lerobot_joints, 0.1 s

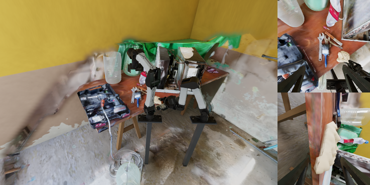R joints 68 121 27 71 26 -80, 218 121 20, 71 61 -35, 26 24 94, 78. L joints 34 86 107 -85 16 29, 283 365 324, 50 0 -87, 2 -100 1, 92. Camera -818 308 874, 82 2 -58, 3 -100 1
{"right_j1.pos": 68.4, "right_j2.pos": 120.9, "right_j3.pos": 27.3, "right_j4.pos": 70.6, "right_j5.pos": 26.0, "right_j6.pos": -79.9, "right_grip.pos": 85, "left_j1.pos": 34.3, "left_j2.pos": 85.8, "left_j3.pos": 106.6, "left_j4.pos": -85.3, "left_j5.pos": 16.4, "left_j6.pos": 29.1, "left_grip.pos": 100}

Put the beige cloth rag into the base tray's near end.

{"right_j1.pos": 68.4, "right_j2.pos": 120.9, "right_j3.pos": 27.3, "right_j4.pos": 70.4, "right_j5.pos": 26.1, "right_j6.pos": -79.8, "right_grip.pos": 80, "left_j1.pos": 34.3, "left_j2.pos": 85.8, "left_j3.pos": 106.6, "left_j4.pos": -85.3, "left_j5.pos": 16.4, "left_j6.pos": 29.1, "left_grip.pos": 100}
